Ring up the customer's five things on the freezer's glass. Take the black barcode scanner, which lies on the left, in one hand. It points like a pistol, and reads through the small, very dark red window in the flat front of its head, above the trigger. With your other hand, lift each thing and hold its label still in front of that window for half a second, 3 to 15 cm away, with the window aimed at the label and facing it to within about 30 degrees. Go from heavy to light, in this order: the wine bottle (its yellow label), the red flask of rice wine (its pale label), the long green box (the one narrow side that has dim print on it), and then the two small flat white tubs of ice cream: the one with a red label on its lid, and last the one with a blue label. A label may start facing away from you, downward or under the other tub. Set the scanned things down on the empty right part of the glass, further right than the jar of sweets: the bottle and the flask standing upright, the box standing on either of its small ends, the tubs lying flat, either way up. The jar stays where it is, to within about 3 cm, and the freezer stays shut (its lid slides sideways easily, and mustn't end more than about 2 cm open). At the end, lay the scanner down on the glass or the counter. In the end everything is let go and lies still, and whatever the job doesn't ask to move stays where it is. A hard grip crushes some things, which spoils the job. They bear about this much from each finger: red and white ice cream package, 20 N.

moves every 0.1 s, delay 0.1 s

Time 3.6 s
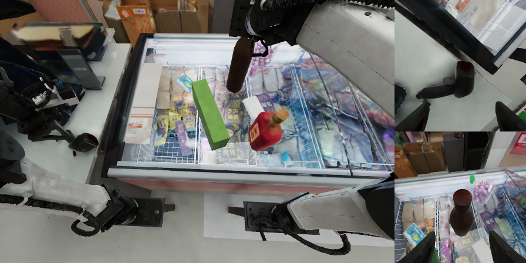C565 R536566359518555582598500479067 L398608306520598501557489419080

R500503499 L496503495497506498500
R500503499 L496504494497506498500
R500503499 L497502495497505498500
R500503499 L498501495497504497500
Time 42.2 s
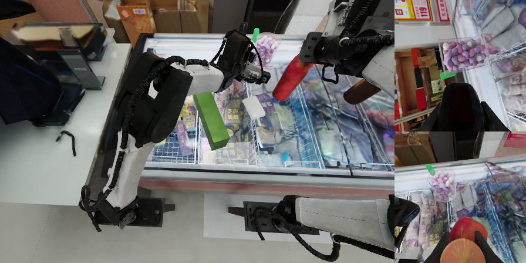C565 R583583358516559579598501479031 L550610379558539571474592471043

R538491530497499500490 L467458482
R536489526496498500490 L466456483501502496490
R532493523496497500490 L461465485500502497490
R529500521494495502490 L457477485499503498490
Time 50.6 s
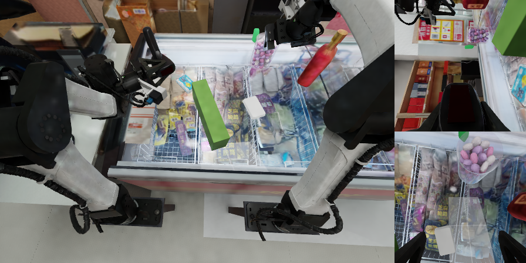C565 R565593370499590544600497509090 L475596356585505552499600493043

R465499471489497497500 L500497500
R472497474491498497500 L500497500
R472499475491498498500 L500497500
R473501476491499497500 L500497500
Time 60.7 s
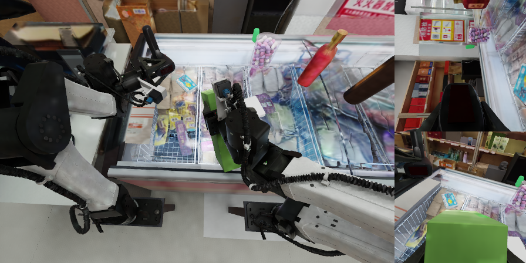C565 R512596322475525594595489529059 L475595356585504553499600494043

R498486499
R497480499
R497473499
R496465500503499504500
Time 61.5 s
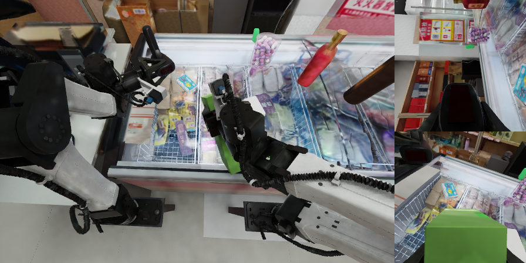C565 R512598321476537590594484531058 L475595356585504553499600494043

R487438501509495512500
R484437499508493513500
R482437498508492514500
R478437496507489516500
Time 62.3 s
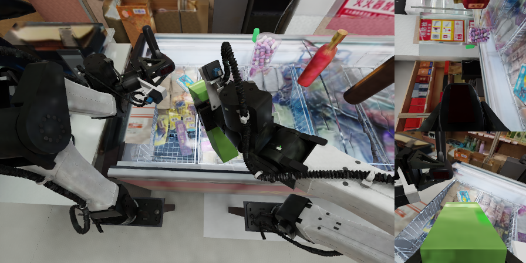C565 R504587320461538584589492545057 L475595356585504553499600494043

R482448496509493515500
R483448497509495515500
R483450497509495514500
R482449497509496514500
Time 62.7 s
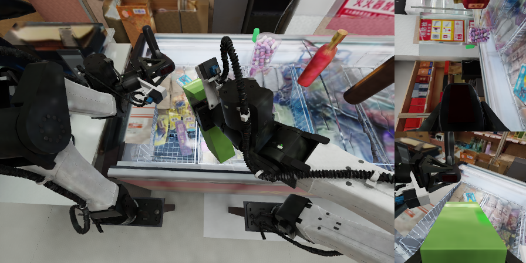C565 R501586318456537582587495549057 L475595356585504553499600494043

R481450498509496514500
R482452498509497513500
R484453499509497512500
R486453500509498513500
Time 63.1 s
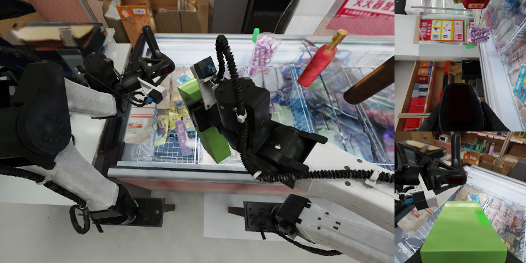C565 R498585317454537581586497551057 L475595356585504553499600494043

R489452501509499513500
R490453501509499513500
R490453501509499512500
R491453502509499512500
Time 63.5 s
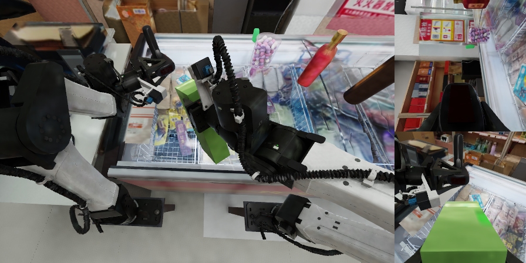C565 R497584317453537580586497552057 L475595356585504553499600494043

R491453502510499512500
R493458502509499511500
R496468501507499509500
R498476500506500507500
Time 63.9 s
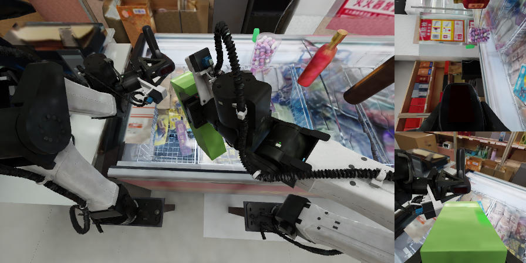C565 R495578318451532581585499552057 L475595356585504553499600494043

R499481499505500506500
R500486499503500505500
R501492500502500503500
R501497501
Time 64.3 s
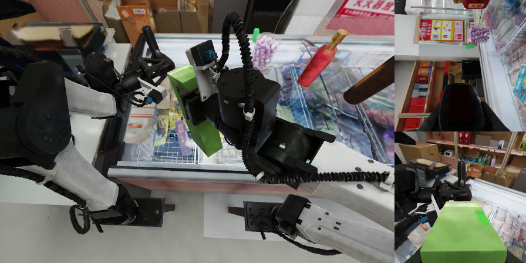C565 R494573317449526582585502553057 L475595356585504553499600494043

hold
R501502501
R501502501
R501502501
R500502500
R500502500
R500502500
R501502500
R500502500
R500502500
R500502500502500501490
R500501500503500502490
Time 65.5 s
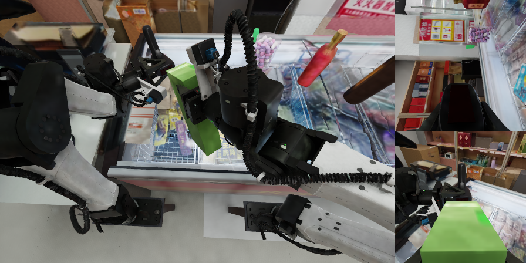C565 R494572317448524582585502553057 L475595356585504553499600494043

R501501500508501506490
R502504500512501508490
R502506499514501509490
R503501500516502510490
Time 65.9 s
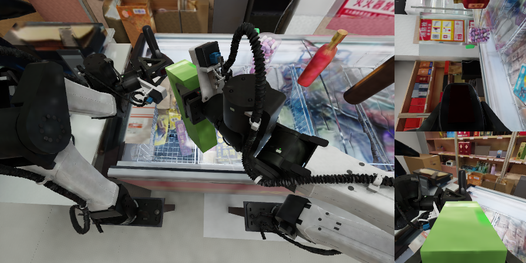C565 R494572318447516583585504553057 L475595356585504553499600494043

R502494501518502512490
R501495501518502512490
R502499501514502509490
R503500500511502506490
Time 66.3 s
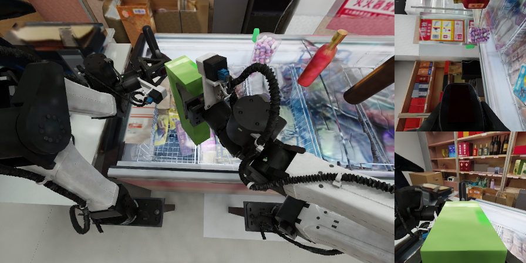C565 R494571318446497584584505554057 L475595356585504553499600494043

R503499499507502504490
R503503499505502502490
R503509500
R502516500500502497490
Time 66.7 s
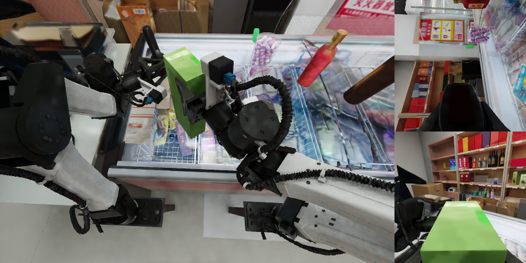C565 R494567318447485584584507554057 L475595356585504553499600494043

R501519500498502496490
R501518501498502496490
R500511500499501497490
R500504499
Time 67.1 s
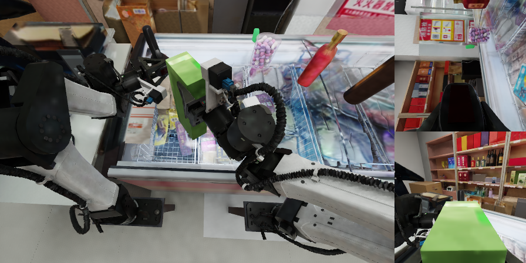C565 R495571318448487585585505552057 L475595356585504553499600494043

hold
hold
hold
hold
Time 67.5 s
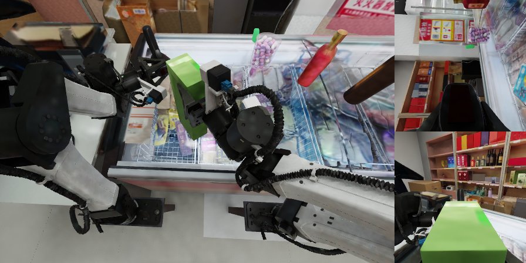C565 R495571318449487585585504552057 L475595356585504553499600494043

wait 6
R503500501 L501501499499499499490
R507500501499501500490 L502502498498499498490
R521500503499505500490 L506504497495497497490
R534498504500509501490 L509508495492495495490
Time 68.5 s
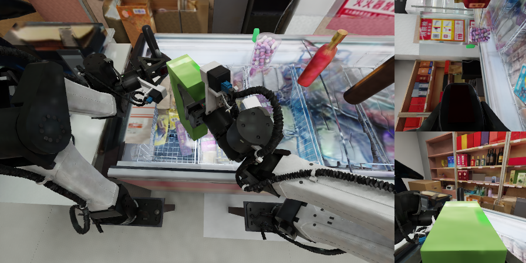C565 R495572318449488585585504552057 L475595356585504553500600494043

R546497505500512501490 L513511493490494495490
R551499507499515500490 L517510492490494495490
R551503508497515499490 L516507493491494495490
R535507507496511498490 L510501495495495497490
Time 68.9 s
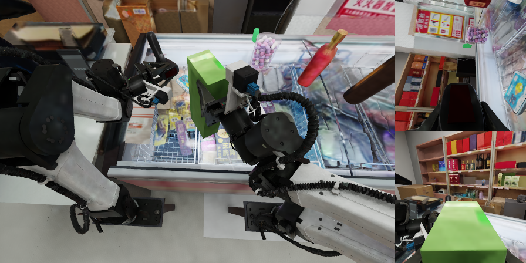C565 R508569318459484590590506542057 L479599355582506556504598483043

R534510507496511497490 L510499495496495497490
R536511506495512497490 L512497495496495497490
R546511507495514497490 L516498493495495496490
R536507505496511498490 L513495493497496497490
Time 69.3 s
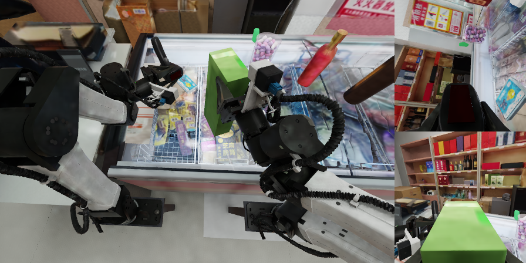C565 R520569319470484594595506531057 L482602355580508559508597476043

R535508505496511498490 L511494494497495497490
R536511505494512497490 L512492494497495497490
R544512505494514497490 L516493493496495496490
R534510504495511498490 L512493493497496497490
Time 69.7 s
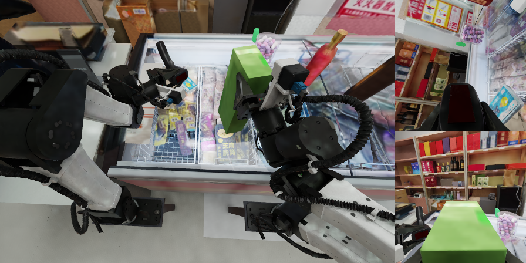C565 R532568320483484597598506519057 L487603354578511562511595470043

R534510504495511498490 L511495493496496497490
R536512505494511497490 L510495494496495496490
R545511505494514497490 L514496493494495496490
R532509503494509498490 L512495493496497497490
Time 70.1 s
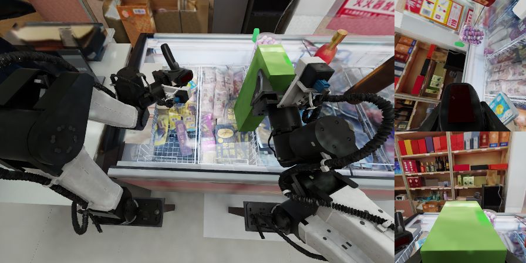C565 R545568321498484599600506503057 L491605354576512564515592464043

R528509502494508498490 L511495493496496496490
R530510503494508498490 L510497494494496496490
R539508503495511498490 L513499493493496496490
R529506502495508498490 L510497493495497497490
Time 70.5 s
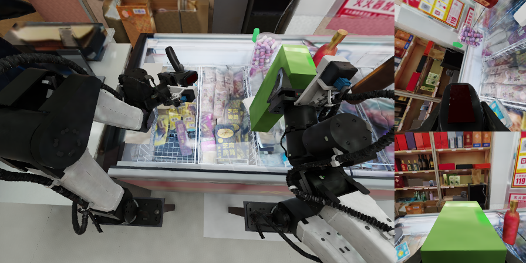C565 R557569322512486598599505488057 L495605353575513565519589460043

R527505502496507498490 L510498493494496497490
R529504502496507498490 L511499493493496496490
R539502503496511498490 L514500492493496496490
R528502503496508498490 L511498493495497496490
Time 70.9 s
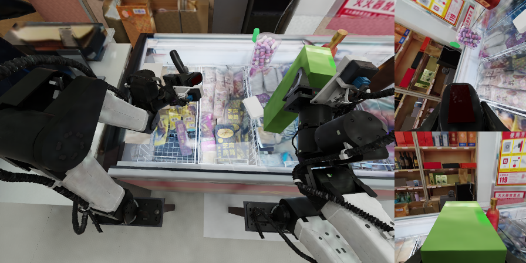C565 R569570321525488596597504475057 L499607353574516566523586454043

R526502505496507498490 L510499493494496496490
R530499505496508498490 L511501494493496496490
R541497505497511498490 L515503493492496496490
R530491504499508498490 L511501493494497497490
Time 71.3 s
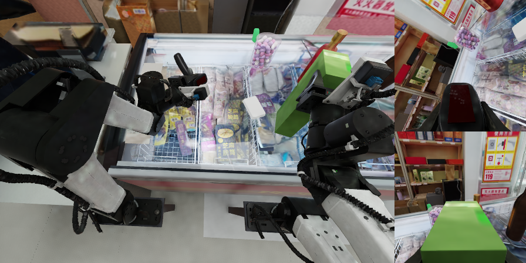C565 R581574321538492592593501462057 L503608352572517567527582450043

R528485505502507498490 L512502494494496497490
R530479506504508497490 L513503495494495496490
R540477506504511497490 L517504494493495496490
R531476504505508497490 L513503495494496497490
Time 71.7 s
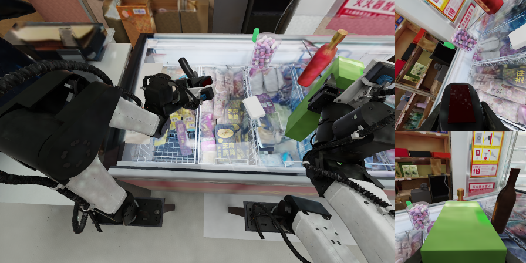C565 R592577322549497587587499451057 L508609350571519568531578445043

R531475504506508496490 L513506497494495497490
R534475505506509496490 L514507498493494496490
R543477506505512496490 L520508496492494496490
R532476504506509496490 L516505498495496496490
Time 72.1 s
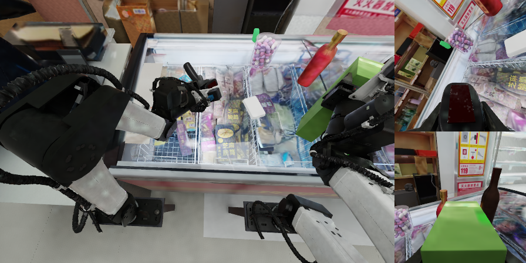C565 R603578322559498581581497441057 L513611348569522569535573441043

R533475503507509495490 L515504499495495496490
R537475503507511495490 L515504500495494496490
R548477504506514495490 L521505498494494496490
R536477503506511495490 L517502498496495496490
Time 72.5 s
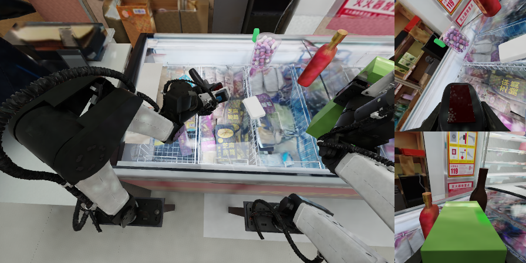C565 R614578323567497574574496433057 L518614346568525570539568438043

R537477501507512495490 L514503498495495496490
R540478501507513495490 L512505499494494497490
R550480501507516495490 L516506498494493496490
R539480499506513496490 L514504498495495497490
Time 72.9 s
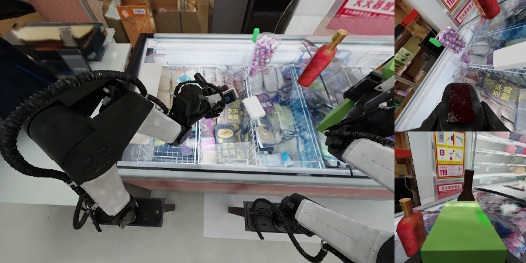C565 R625578323575495566566496425057 L523616345566526570544563436043

R538481499507512496490 L511505498495495497490
R541481500507513495490 L508504499495495497490
R551484502508515495490 L510505499495495497490
R539487500506512496490 L509503498496497498490
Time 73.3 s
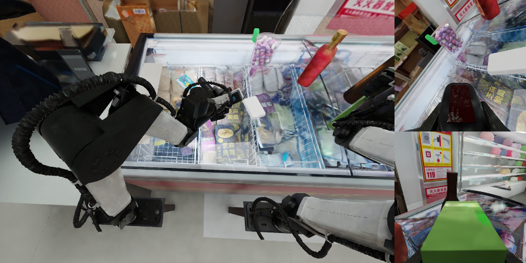C565 R637578324582492556556497417057 L527618343564529571548558434043

R538488498507512496490 L507502499497497498490
R540487499508513495490 L505501500498497499490
R543488500508513495490 L505500500499497499490
R540493499508512496490 L505500500
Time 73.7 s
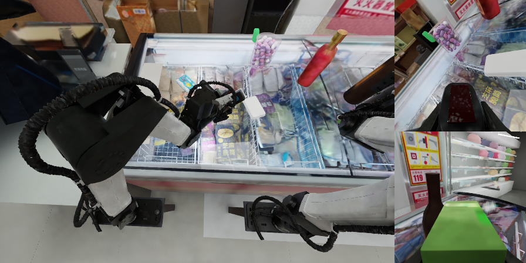C565 R648579325588489546546498411057 L528619343563530572550554433043

R534495497508510496490 L504500500
R525493498507508496490 L503499501
R517497497506505496490 L503498500
R511500497505503497490 L503498500
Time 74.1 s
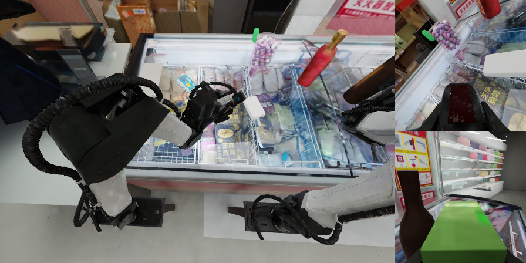C565 R656582325592486538538501408057 L529619342562531572551554433043

R509502497504502497490 L503498500
R509505497503502498490
R508505497502502499490
R508507497
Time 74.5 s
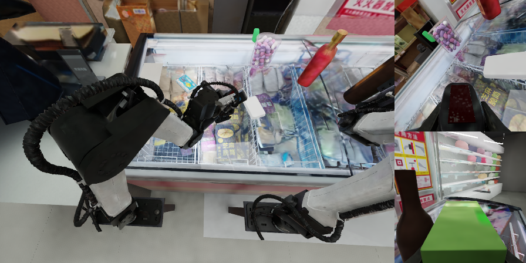C565 R657582325591483537538503407057 L529619342562530572551554433043

R507509497
R507512497
R507515497
R507514497
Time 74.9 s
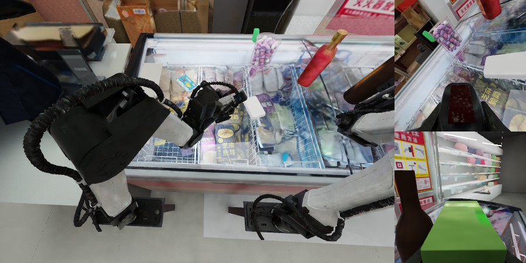C565 R657583325591481536537504407057 L529619343562530573551554433043

R507513497
R507513497498501502490
R507513497498501502490
R507513497498501502490
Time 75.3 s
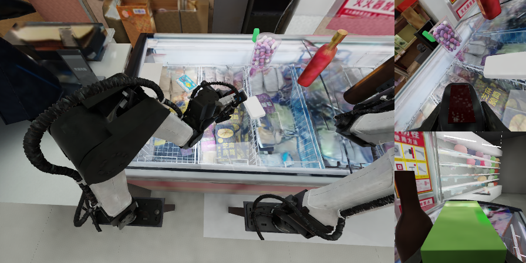C565 R657583324591479535537505407057 L529619342562530572551554433043

R506513498497501503490
R505512500497501503490
R503512501497501503490
R503511501496500503490
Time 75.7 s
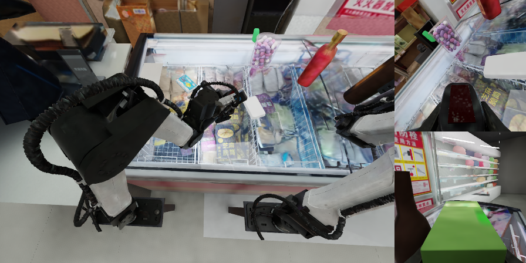C565 R658583323591478534536505407057 L529619342562530572551554433043

R503511502496500503490
R502511502496500503490
R503511501496500503490
R503511502496500503490
R502510502496500503490
R502510502496500503490
R502509502497500503490
R502509501497500503490
R502509501497500502490
R501509501497500502490
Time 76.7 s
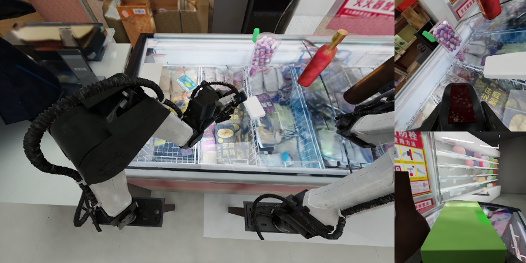C565 R658583323592478534536506407057 L529619342562530572551554433043

R501509501497500502490
R501509501497500502490
R501508501497500502490
R501508501497500502490
R501508501497500502490
R500509501497500502490
R500509501497500502490
R500508501497500502538
R500508501497500502538
R498500500500500500524
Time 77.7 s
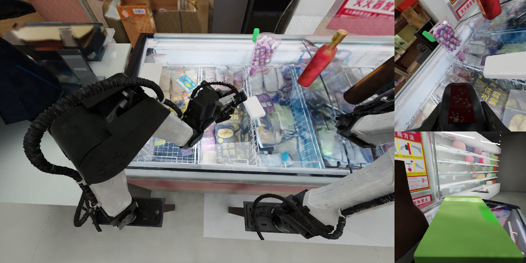C565 R660589324593486535535501406081 L529619342562530572551554433043

R494474499508499494500
R493464498511499491500
R493464498511499491500
R491463496511500491500
